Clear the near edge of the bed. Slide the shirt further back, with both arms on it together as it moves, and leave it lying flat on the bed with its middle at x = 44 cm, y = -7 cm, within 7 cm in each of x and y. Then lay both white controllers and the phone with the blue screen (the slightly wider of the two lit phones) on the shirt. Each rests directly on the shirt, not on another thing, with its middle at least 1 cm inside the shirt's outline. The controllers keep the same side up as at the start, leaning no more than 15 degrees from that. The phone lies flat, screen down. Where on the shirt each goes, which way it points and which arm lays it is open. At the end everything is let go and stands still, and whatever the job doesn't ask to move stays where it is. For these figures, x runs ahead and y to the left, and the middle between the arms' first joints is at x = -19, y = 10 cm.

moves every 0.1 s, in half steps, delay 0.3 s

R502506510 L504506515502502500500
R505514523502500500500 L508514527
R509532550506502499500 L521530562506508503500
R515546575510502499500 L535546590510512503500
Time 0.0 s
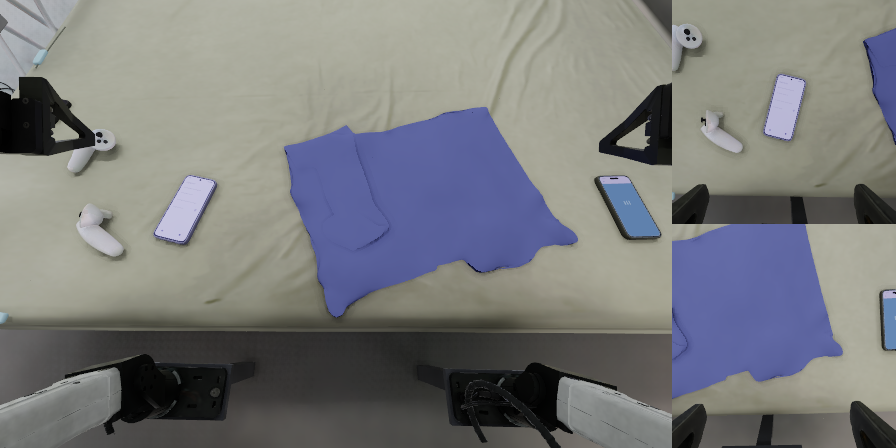C565 R586557302501589545600499500094 L417558303499589545600501501094

R519564602516504498500 L557564620514514504500
R520570620523504497500 L569570636520514503500
R520578626527506498500 L585572638526514502500
R517578630533506497500 L595572636530512500500
R516580624535506497500 L607570621533512499500
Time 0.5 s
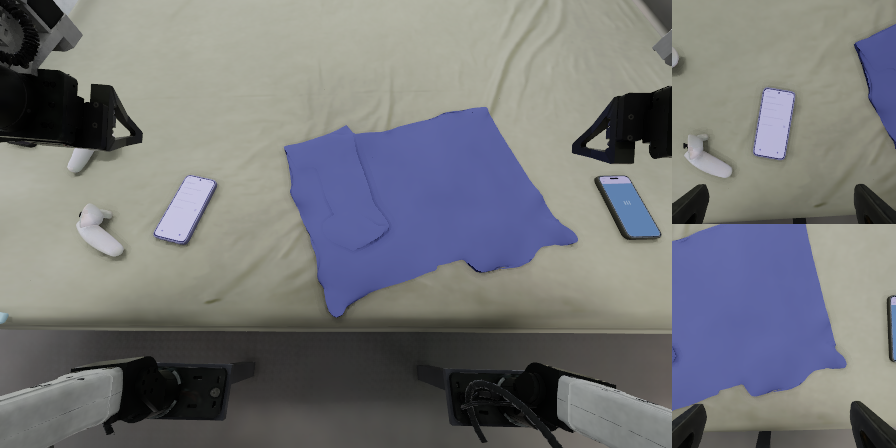C565 R588565309501589545600499500094 L423566312502589545600501493094

R515580617537506497500 L617570612533512497500
R512578607539508498500 L625570596533512495500
R510578598539508498500 L633572583533512493500
R503576585541506498500 L640572563534512489500
R503572577541506498500 L644572550534510487500
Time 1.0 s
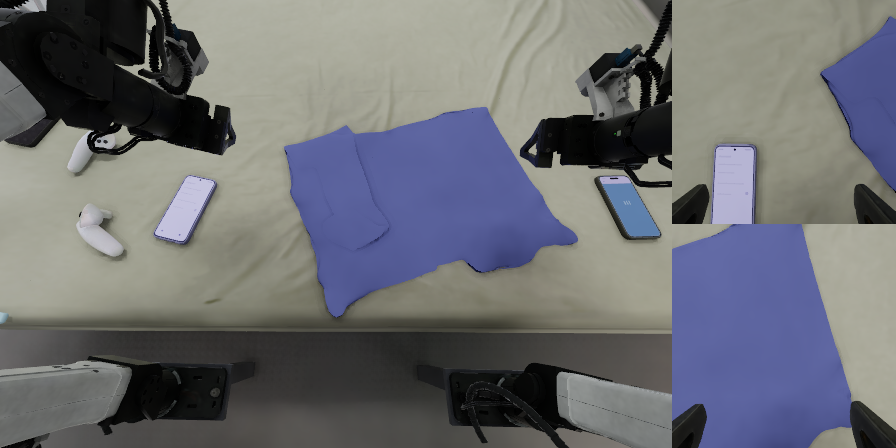C565 R590591327502585552600499498094 L446587333509585552597504477094

R501566561541506498500 L645570530533510485500
R498560552541508498500 L645566516533512483500
R497548544539506498500 L633562502531510480500
R498540542536506499500 L620558498530508478500
R499528544533506499500 L590552503525504480500
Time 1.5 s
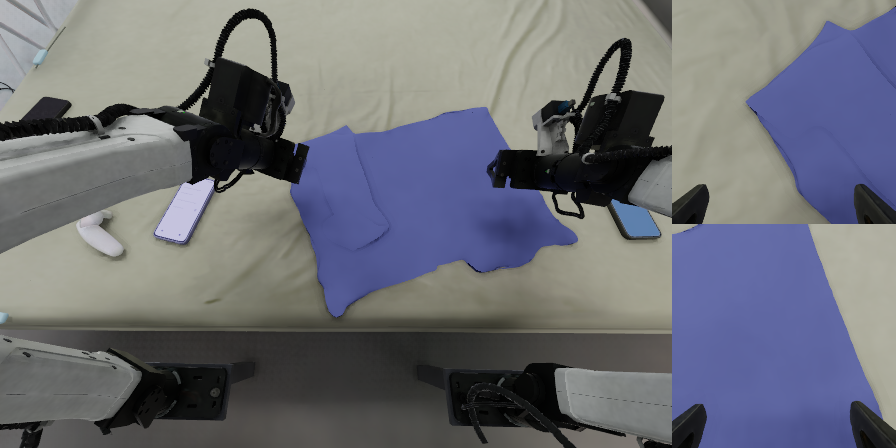C565 R590614334503578562600500495094 L475608337520578559593504463094

R501524545529504498500 L567548512523500481500
R500520542522504499500 L539538522518496485500
R501518536518504499500 L524532528516496488500
R499524522510502499500 L514520526514496490500
R499528510 L507524519509496495500
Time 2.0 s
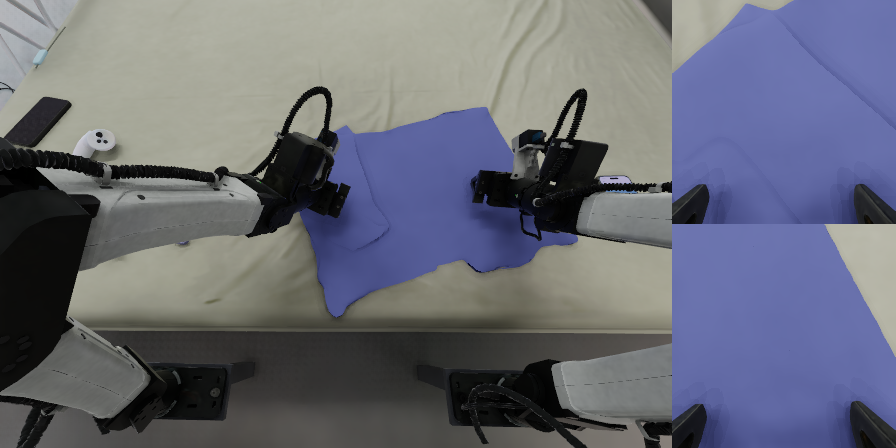C565 R589627337505571570600500493094 L493625332530571563589502455094

R496530499 L501524508
R497528493 L497524504
R496528489493502503500 L494524499
R496528489493502503500 L494524497
R496528489493502503500 L494522497
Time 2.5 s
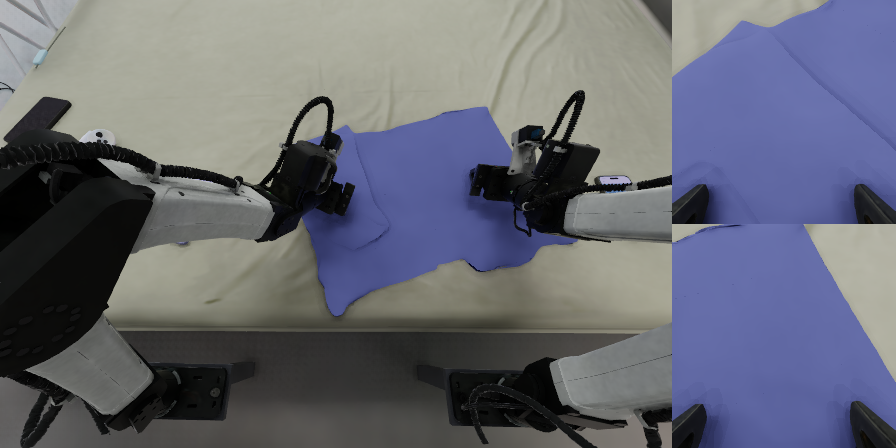C565 R590627343506564577600500493094 L496626336534565569590500456094

R496528489493502503500 L494522497
R496528489491502503500 L495522495
R496528487490502502500 L493522495
R496526485490500502500 L493520493493498503500
R494526485490500501500 L493520491493500503500
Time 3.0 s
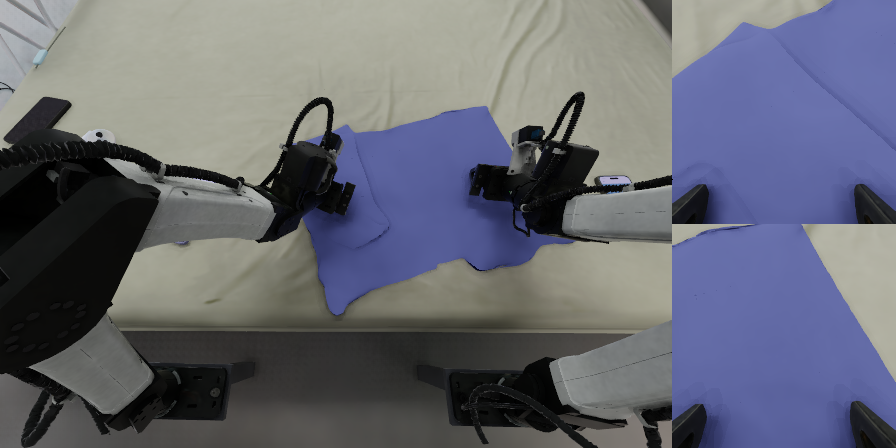C565 R590627343506562578600500492094 L496627337533563570590500456094

R494526485490500501500 L493518491493500503500
R496524485490500501500 L493518491493500503500
R496524485490500501500 L493516491493500503500
R496524485490500501500 L493516491493500503500
R494524485490500501500 L493516491493500503500
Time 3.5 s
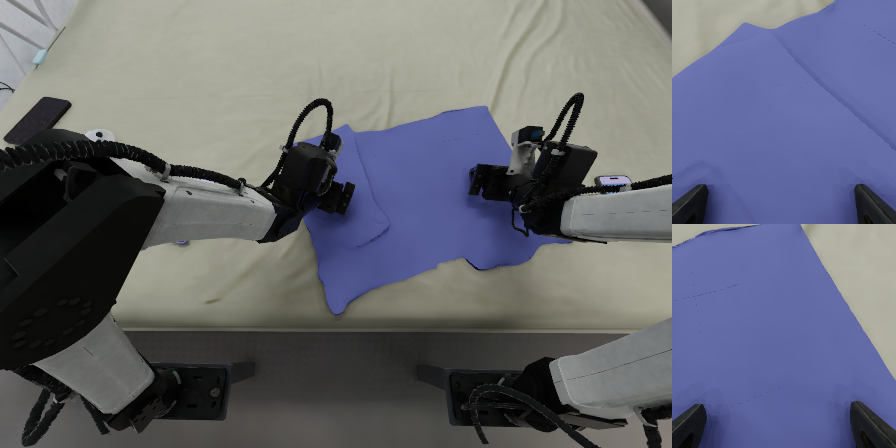C565 R590627343506562578600500492094 L497627337533563570590500457094

R494524485490500501500 L493516491493500503500
R496524485490500501500 L495514491495500503500
R496524483488500500500 L497512491
R496524483488500502500 L495512493
R496524483488498502500 L495512493
R494524483488498500500 L495512493495500503500
R494524485488498500500 L495512493495500503500
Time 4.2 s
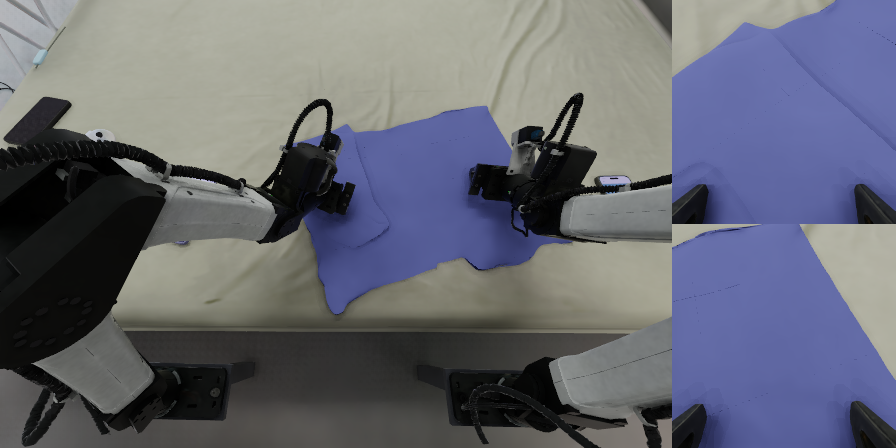C565 R590627343507562578600500492094 L496627338533563570590500457094

R496524483488498500500 L495512493495500503500
R496524483488500500500 L495512491495500503500
R496524483488498500500 L495512493495500503500
R496524483488498500500 L495512493495500503500
R494524483488498500500 L495512493495500503500
R495526493488498502500 L496516501495500503500
R495526503488498502500 L497518510495500503500
R496526528488498500500 L497522534495500503500
R497526550490498501500 L500526555493502503500
R496528570488498500500 L496528580493502505500
R492530578486498502500 L493530590491504507500
R490532581484498502500 L488530593489506508500
R488532581482500501500 L486530593487508508500
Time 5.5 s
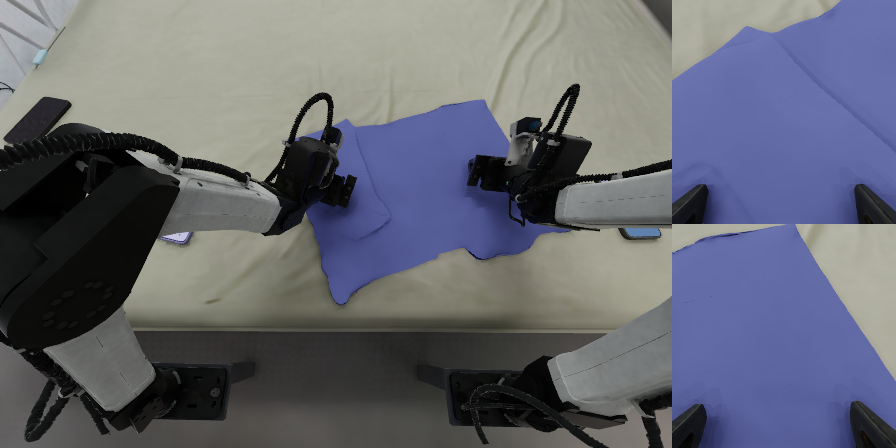C565 R591627351507560580600500491094 L497627344533560573591499459094

R488534579480500501500 L485530589486510510500
R488534579480500501500 L485530589486510510500
R490534579480498501500 L485530589486510510500
R490534579482498501500 L487532589487510508500
R491536575482498501500 L485532585487510508500
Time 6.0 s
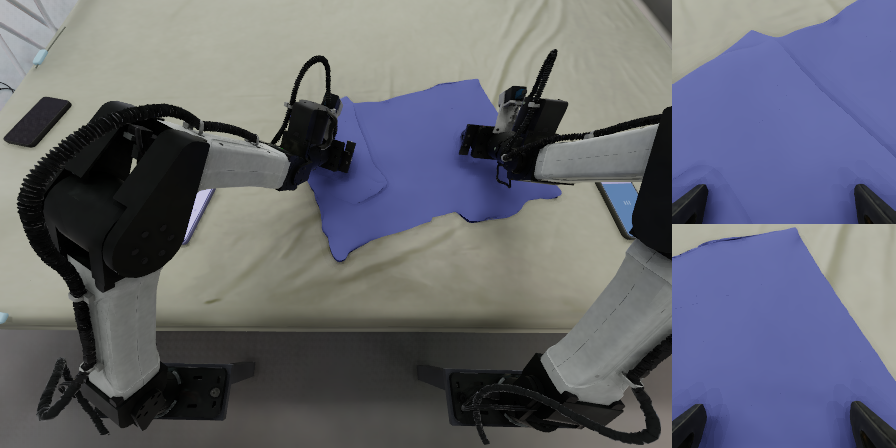C565 R590627373507559581600500491094 L497627366532559574592499461094

R489536573482500501500 L484532582486510510500
R492534555482500501500 L482528564488508510500
R492532541482500501500 L481526548489508508500
R493512517484498502500 L484506526493506507500
R497490508490500501500 L485482520497506506500
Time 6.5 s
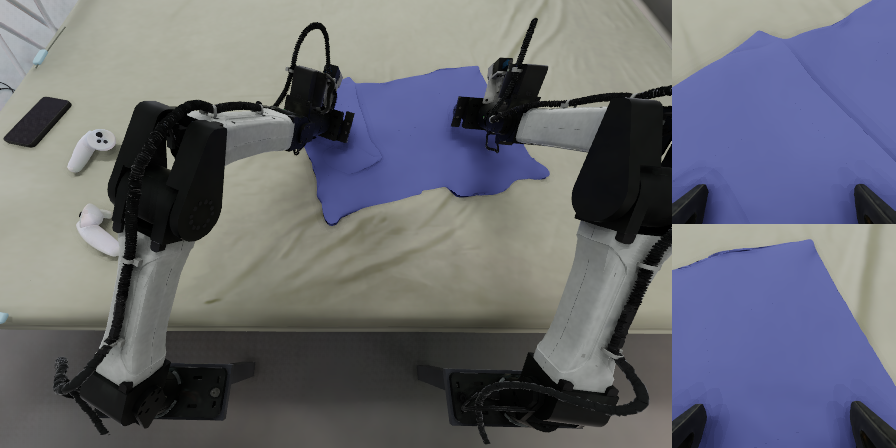C565 R588626394507559580600500492094 L497627387533560573592499460094

R498450502498500500500 L487442516506506503500
R499408506508500499500 L489402521514506498500
R499378508514498498500 L491370521521504495500
R501346510521498497500 L491340523525504494500
R500336512525498498500 L491330523527504494500
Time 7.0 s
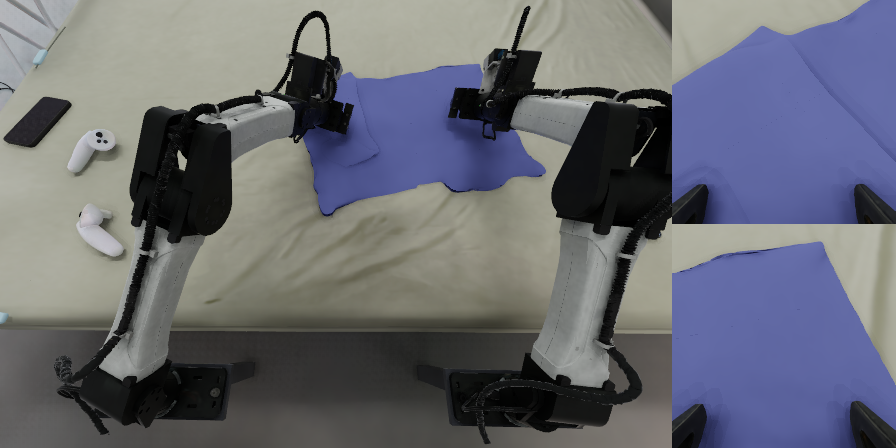C565 R588627399507562578600500491094 L496627391533563571591499459094

R501326520531498497500 L494322525531504493500
R500334524533498497500 L502324531536506491500
R503350523531498497500 L507324533538506489500
R501362522529498498500 L509324536540506490500
R501368520527498498500 L511324536540506488500
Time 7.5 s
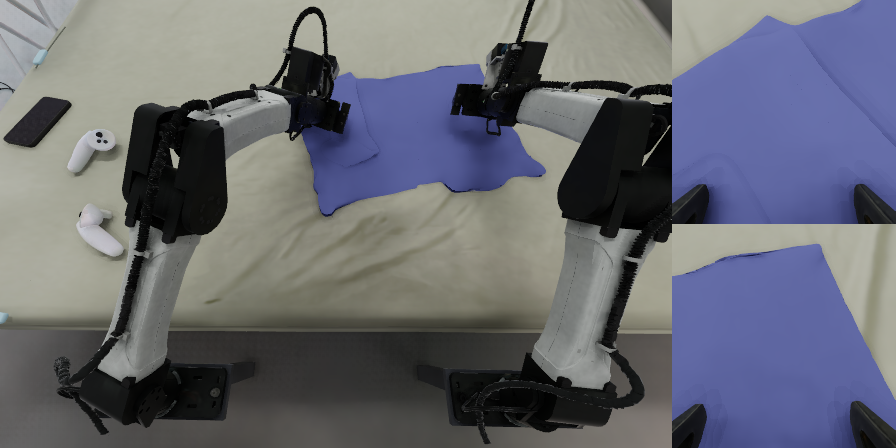C565 R588623398507564577600500491094 L494626390531566568592499460094

R501366522527498498500 L511324536540506488500
R501366522529498498500 L511324538540506488500
R501370522529498498500 L509330536538506488500
R501388520525498498500 L511352532534504489500
R502422516518498499500 L512386526528504490500
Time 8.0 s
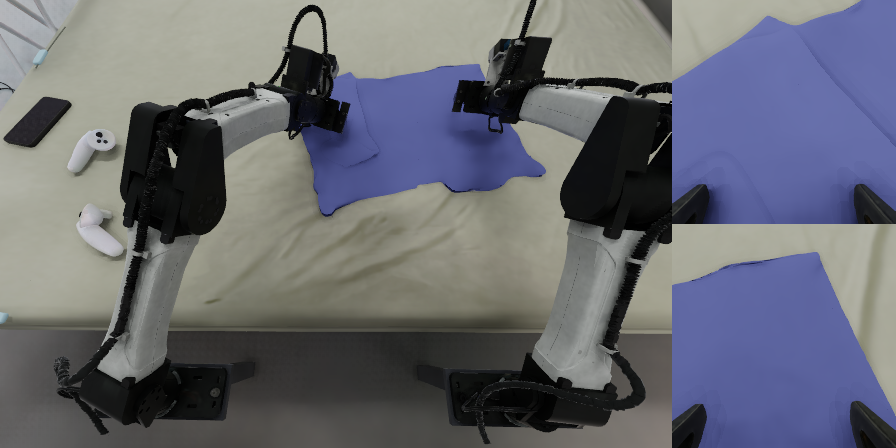C565 R588620398507563578600500491094 L494624390531566568591499459094

R501464510510498498500 L512432516519504493500
R501502504 L509480505507502497500
R502518500 L504512501
R502518500 L502520498
R502518500 L502520498
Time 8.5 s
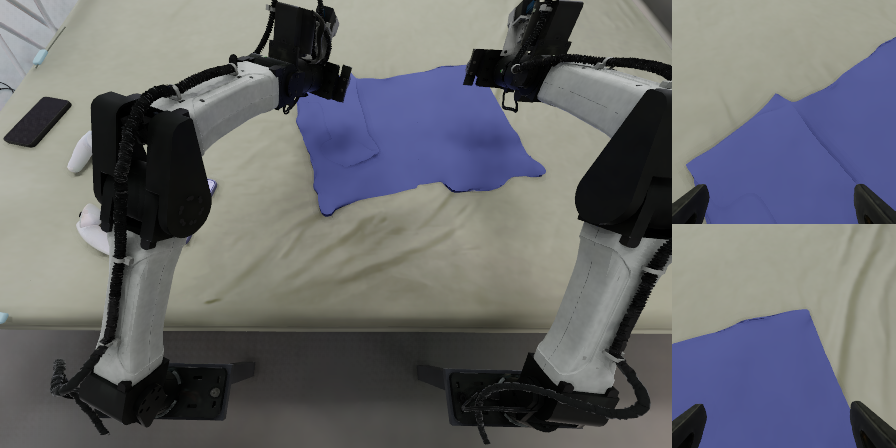C565 R588602401507553585600500491094 L494603394535553577591502458094

R500520498 L500522498
R500522498 L501524496
R501522496 L501524496
R501524496 L501524496
R501520496 L501524496
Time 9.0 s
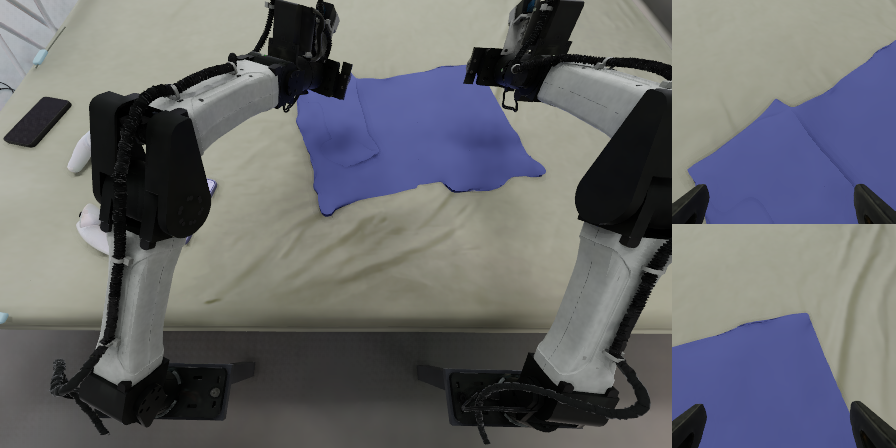C565 R588602401507551585600500491094 L495601395536551578590502457094

R500516498 L501524496
R500512500 L500522498
R500512500 L498522498
R500512500 L498522498
R500512500 L500516498
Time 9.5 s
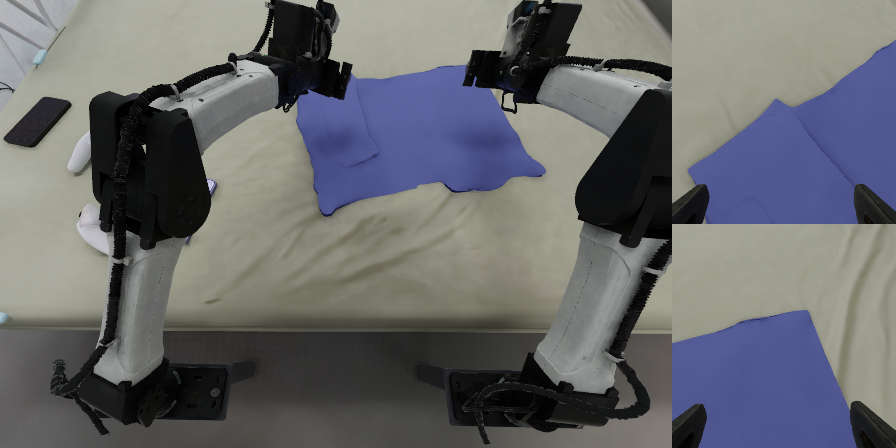C565 R588603401507552585600499492094 L495601395536551578590502457094

R500510500 L500510498
R500510500 L500504500
R500510500
R500510500
R500506500
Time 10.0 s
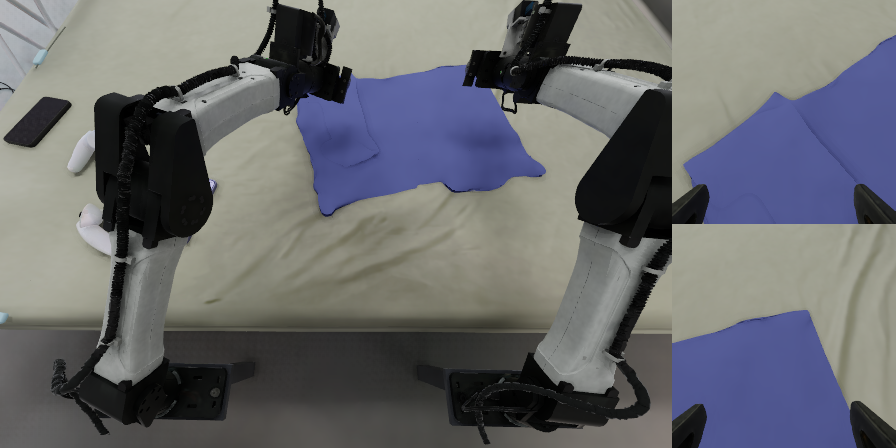C565 R588603401507552585600499492094 L495604394535553577590502457094

hold
hold
hold
R515500496496502499500 L484494500500496498500
R530502490494502497500 L468490499498492498500
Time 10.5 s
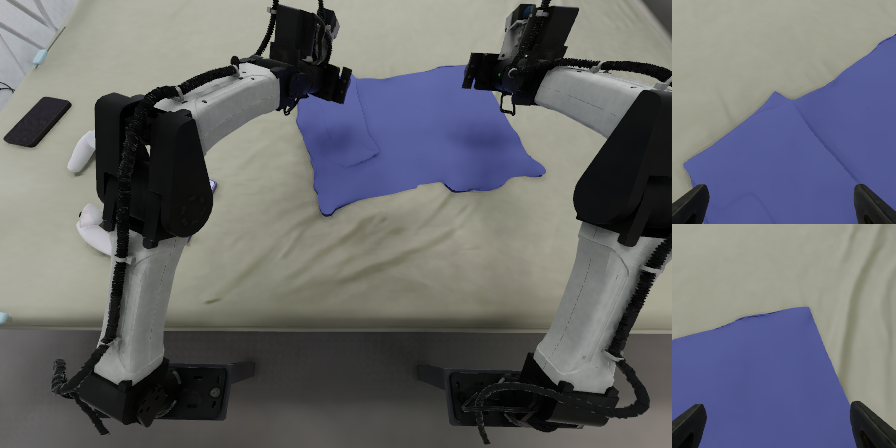C565 R588604401507553585600499492094 L495604394535553577590502457094

R566504477485502492500 L432480492494482497500
R600508464477502489500 L393470488492472499500
R638510444468504485500 L350448474488462498500
R656504430464504483500 L325408468493454495500
R651506411458500484500 L317384454497448493500
R638508399456496485500 L320386443499448494500
R624508385453492491500 L329410424497448495500
